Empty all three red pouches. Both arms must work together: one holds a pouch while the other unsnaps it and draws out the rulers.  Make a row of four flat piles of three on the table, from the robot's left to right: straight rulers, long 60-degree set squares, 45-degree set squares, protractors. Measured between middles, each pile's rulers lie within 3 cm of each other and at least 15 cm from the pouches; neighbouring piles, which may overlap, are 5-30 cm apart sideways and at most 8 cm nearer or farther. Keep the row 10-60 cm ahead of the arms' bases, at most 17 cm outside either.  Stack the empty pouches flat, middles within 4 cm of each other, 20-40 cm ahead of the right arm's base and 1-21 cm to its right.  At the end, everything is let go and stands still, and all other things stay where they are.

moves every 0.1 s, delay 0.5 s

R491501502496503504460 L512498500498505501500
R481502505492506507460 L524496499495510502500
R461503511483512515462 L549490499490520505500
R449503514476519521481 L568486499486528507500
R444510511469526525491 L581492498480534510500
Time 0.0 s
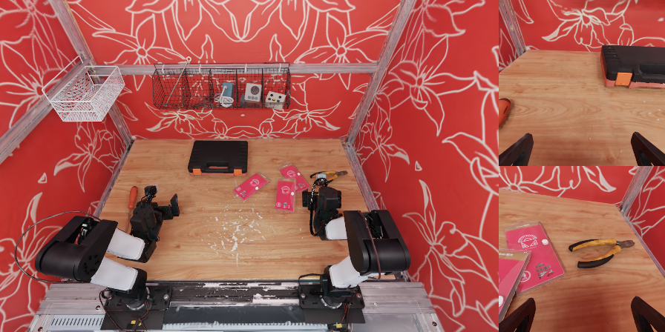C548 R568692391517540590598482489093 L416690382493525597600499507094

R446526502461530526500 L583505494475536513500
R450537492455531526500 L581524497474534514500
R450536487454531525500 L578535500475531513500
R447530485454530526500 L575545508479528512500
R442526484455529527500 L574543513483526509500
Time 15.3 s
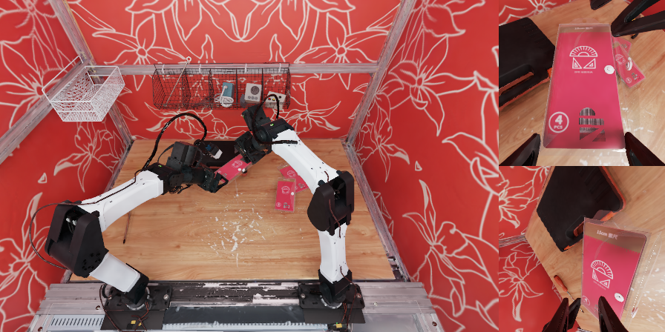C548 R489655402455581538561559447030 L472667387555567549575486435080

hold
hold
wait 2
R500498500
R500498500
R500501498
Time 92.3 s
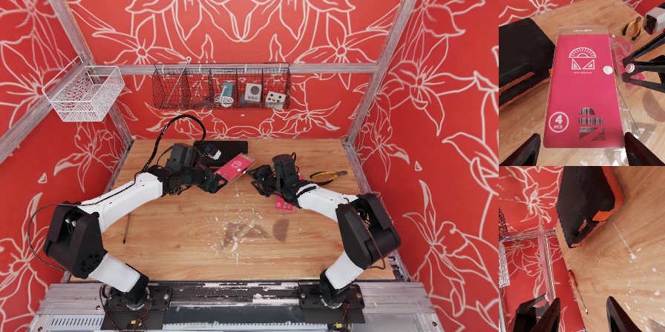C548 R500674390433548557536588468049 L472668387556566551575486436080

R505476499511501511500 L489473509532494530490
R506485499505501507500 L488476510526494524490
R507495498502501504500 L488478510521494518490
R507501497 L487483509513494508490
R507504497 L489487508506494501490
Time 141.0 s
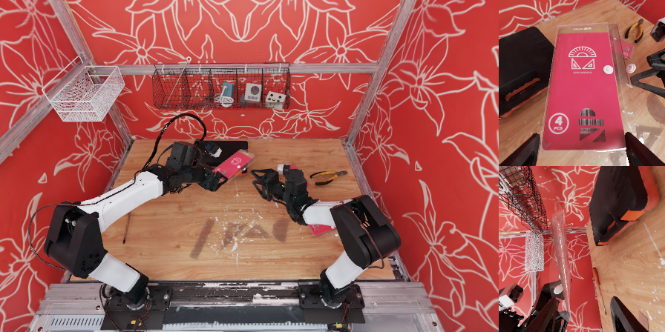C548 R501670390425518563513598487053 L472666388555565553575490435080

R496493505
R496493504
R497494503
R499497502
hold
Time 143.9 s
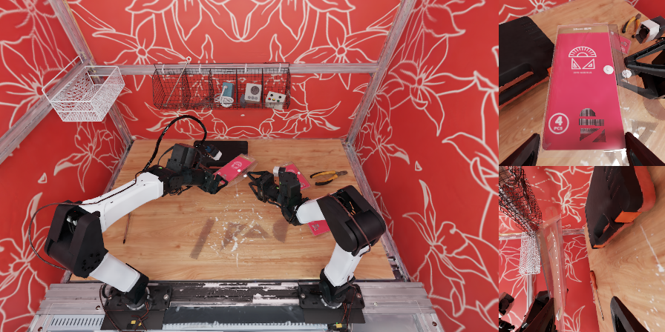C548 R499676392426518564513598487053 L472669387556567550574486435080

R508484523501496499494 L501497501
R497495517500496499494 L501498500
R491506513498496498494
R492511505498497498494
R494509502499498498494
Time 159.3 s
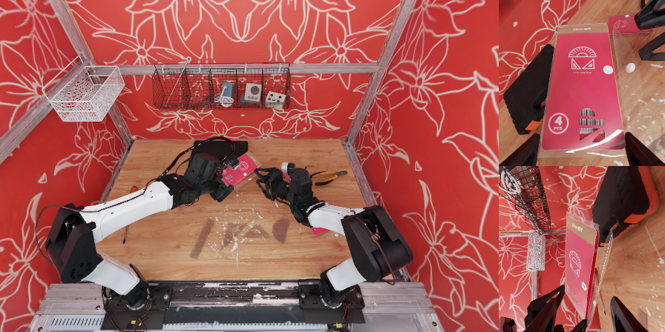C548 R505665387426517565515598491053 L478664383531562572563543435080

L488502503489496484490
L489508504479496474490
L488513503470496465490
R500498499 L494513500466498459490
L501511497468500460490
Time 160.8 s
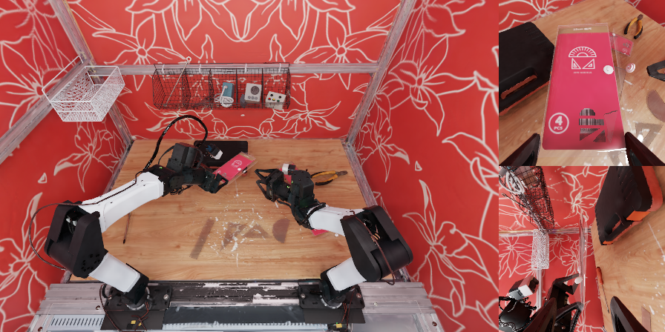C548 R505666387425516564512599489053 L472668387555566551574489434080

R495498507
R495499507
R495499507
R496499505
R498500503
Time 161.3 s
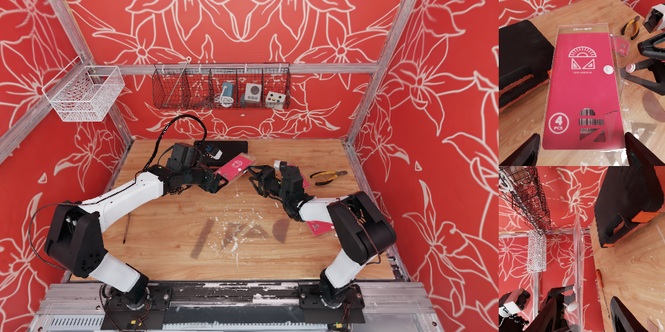C548 R499668392425516564512599489053 L472668387556566550574487434080

hold
hold
hold
hold
hold
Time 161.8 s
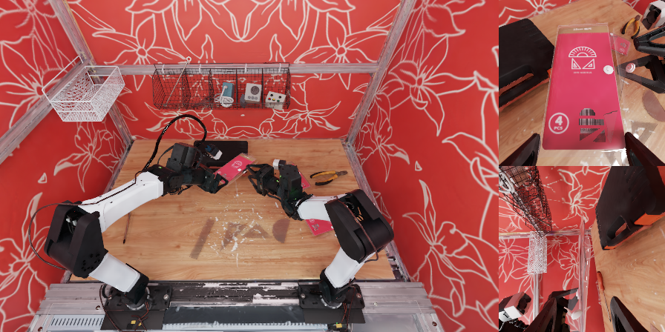C548 R498667393425516565512599490053 L472668387556566550574487435080

R501507498
R503514497
R506524494
R509534490
R511528489
R511516489
R514496485499500498495
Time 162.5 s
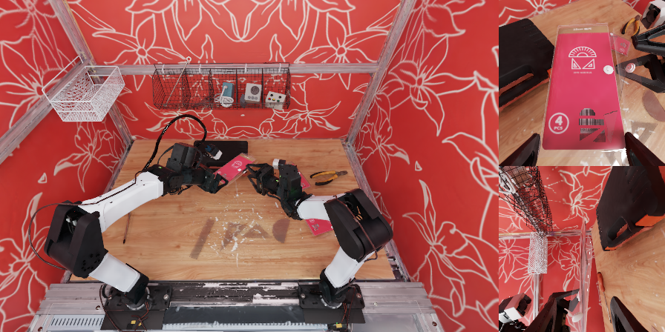C548 R498667394426515565511599491053 L472668387556566550574487435080

R517484481497500496495
R510472477489499489494
R499468477483499481494
R486480484481499480494
R479499486481499480494
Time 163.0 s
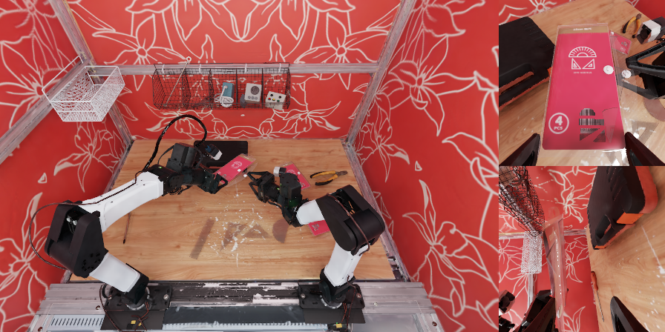C548 R499676391426516565512599489052 L472668387555567550575487435080

R485531492481501483494
R491542499484502486494
R497537503489503490494
R500522503494502493494
R501508501497501496494
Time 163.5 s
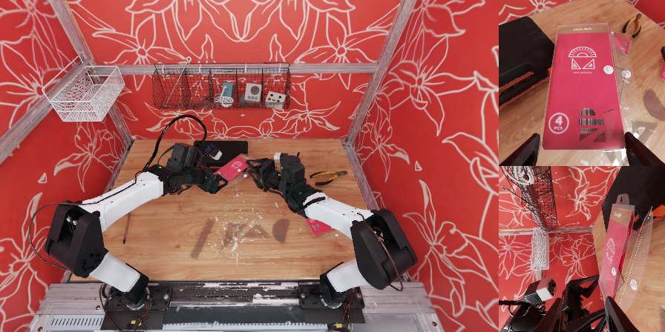C548 R495652387426524563520597486041 L472669387555567550575487435080

R502501500499501498494
R502503499499500498494
R502505498498500498494
R502505498498500498494
R502505498498500498494
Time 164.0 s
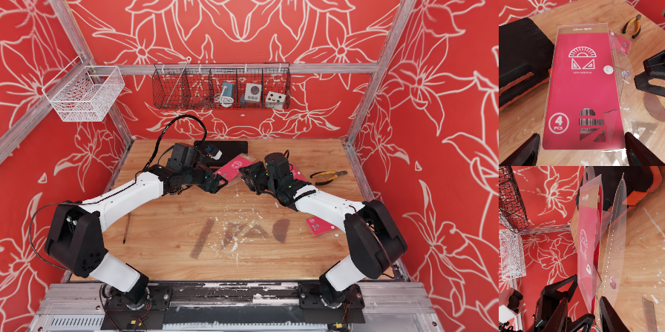C548 R492662387431540560530592473031 L472668387556566550575487435080

R502503499499500498494
R501502499500500499495
hold
hold
hold
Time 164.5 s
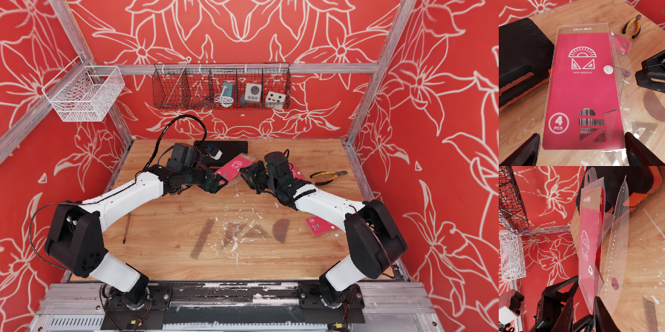C548 R492662388431541560530591473020 L472668387556566550575487435080

hold
R500500501
R500503501
R500507501
R501510500
R501514500
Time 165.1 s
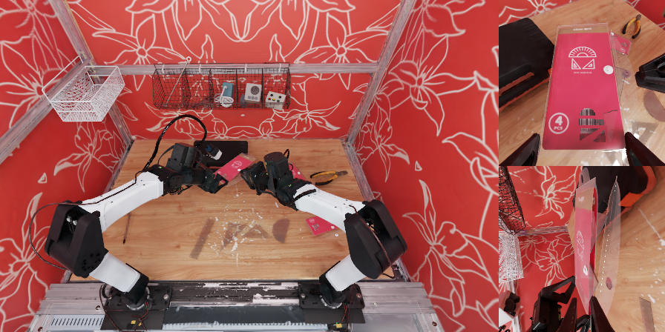C548 R492663387432542560531591472014 L472668387556566550575487435080

R501515500
R501512501
R498509503
R496508505
R494508507
R493506508
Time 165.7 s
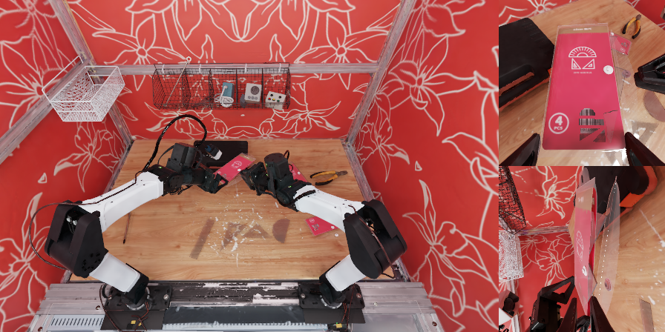C548 R492664387431541560531591473014 L472668387556566550575487435080

R494501506
R496500504501500502500
R498500502504500505495
R499500502507500508495
R500502501509500511500
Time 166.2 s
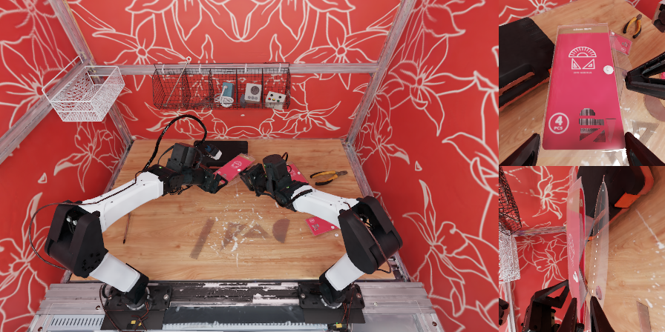C548 R491667389432542560532591472014 L472668387555567550575487435080

R500502500511500514500
R499498501511500515500
R500498501510500515500
R500499501507499512500
R500500500504499509500
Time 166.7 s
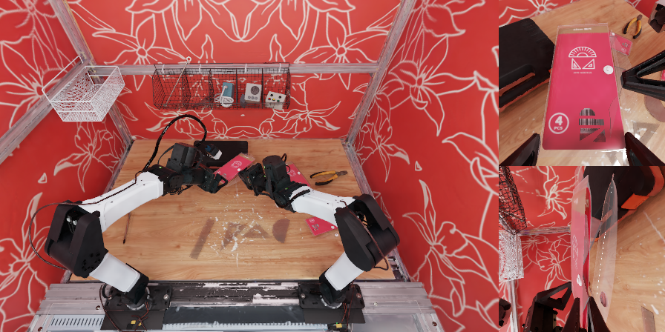C548 R490667389430537561529593477009 L472668387555566551575487435080

R500501499501499506500
R501502498500499504500
R501502498499499503500
R501503498
R501503498
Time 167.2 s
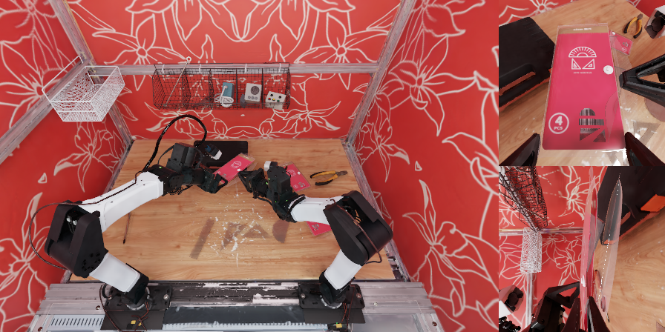C548 R490667390427518566515598490009 L472668387555567550575487435080

R500503499
R500503499
R500503499
R500503499
R500503499
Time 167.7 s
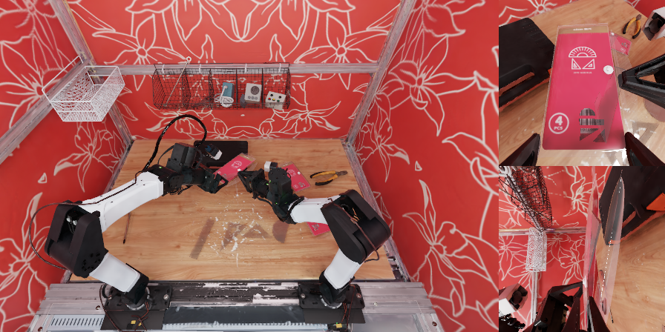C548 R490666390426515566512599491009 L472668387556566550575487435080

R500503499
R500503499
R500503499
R500503500
R500502500
R500502500499500499495
R500502500499500499495
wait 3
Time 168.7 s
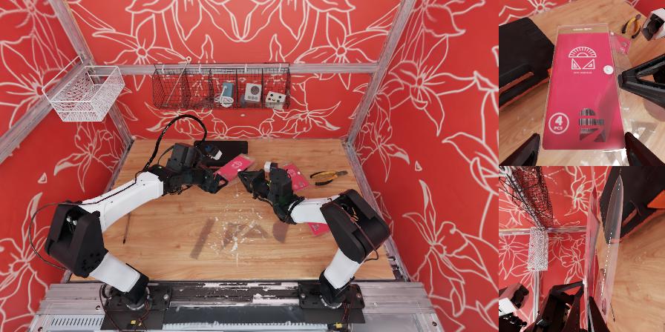C548 R490666389425514565511599491009 L472668387556566550574487435080

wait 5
R503499502
R505499503
R510499505
R515499507
R519498505
R521497502
R526495494
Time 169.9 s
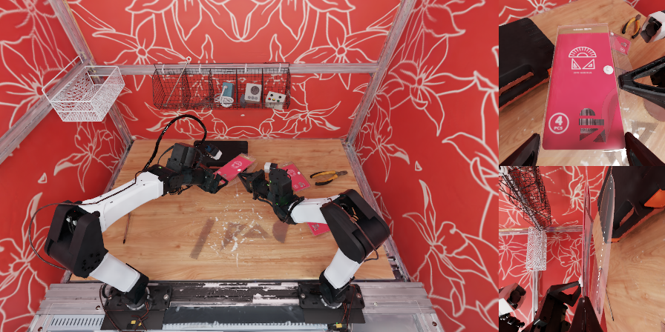C548 R490667389425515565511599490001 L472668387556566550574487435080

R528494486
R530492478
R530490474
R529489473
R527489474503498500500
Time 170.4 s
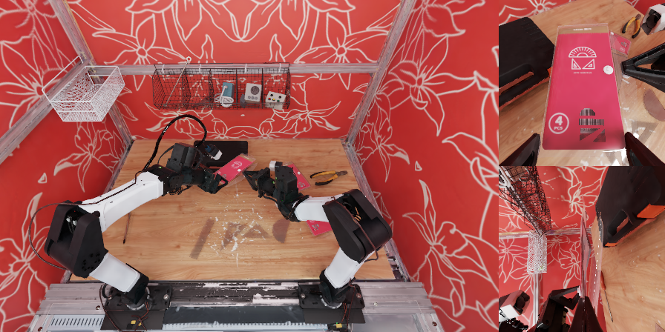C548 R496667392426516565511599488001 L472668387556567550575487435080

R517492481503498500500
R510495486502498500500
R503497492
R502497495
R501495497503499501500
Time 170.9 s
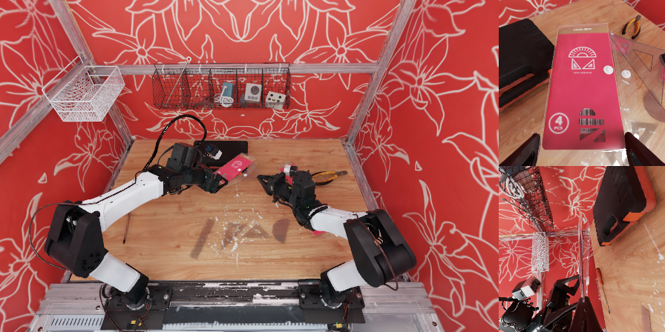C548 R509665385427517566511599488001 L472668387556566550575487435080

R501493497504499501500
R502493498504500501500
R502492498505500501500
R501491499505500501500
R500492500504500501500
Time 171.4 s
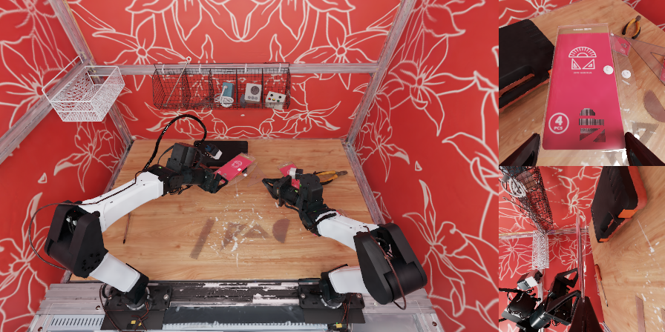C548 R512665381426518565512598486001 L472668387556566550575487435080

R500495501
R500497501
hold
hold
hold
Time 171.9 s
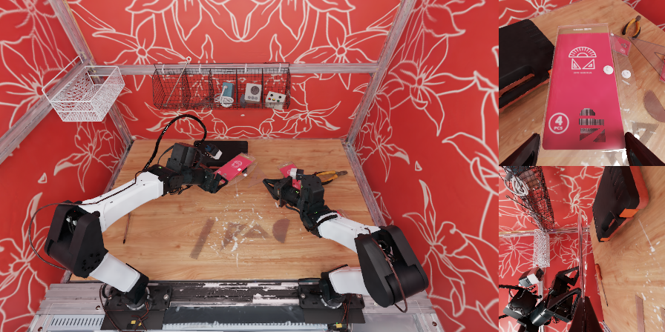C548 R512664380426516565511599488001 L472668387556566550575487435080

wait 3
R501509492499496495500
R502517484499492491500
R503536465498482481500
R504554449497474472500
R504568436495468466500
R504576428494465463500
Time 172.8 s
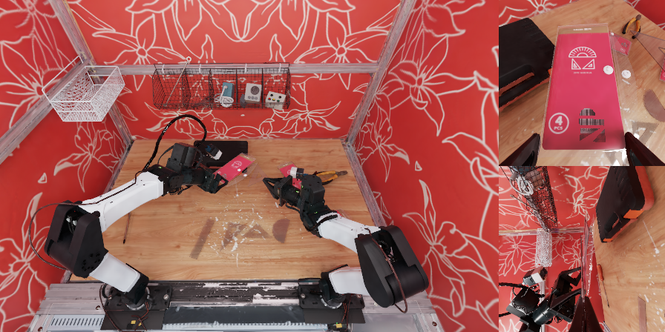C548 R512663380425514565511599491001 L472668387556566550575487435080

R500579431493467465500 L500500500500499499490
R498578437493470468500
R493569454493478478500
R490561471494486485500
R494544486496494491500
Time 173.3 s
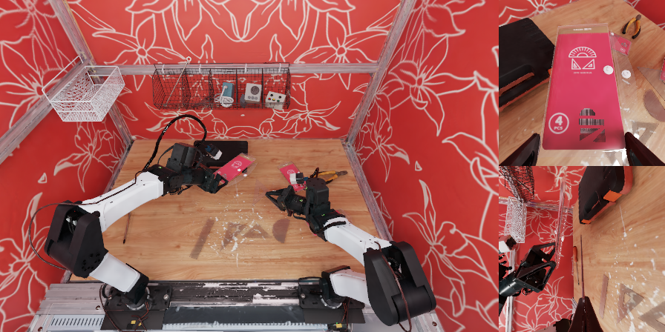C548 R515676366419537546542591501001 L472668387556566550575487435080

R496527496500498495500
R498512502502500498540 L501498501
R499508502502500499540 L501498501
R500509499500500498528
R500510496498500498508
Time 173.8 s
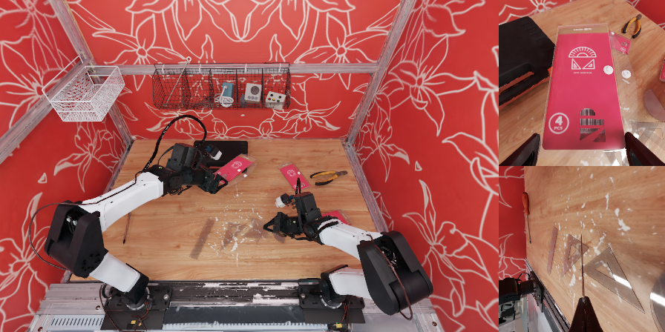C548 R512698351422559521562578509001 L472669387555567550575486435080

R501510496497500498500
R501510495497500498500
R501509494497500498500
R501509494497500498500
R501509494496500497500
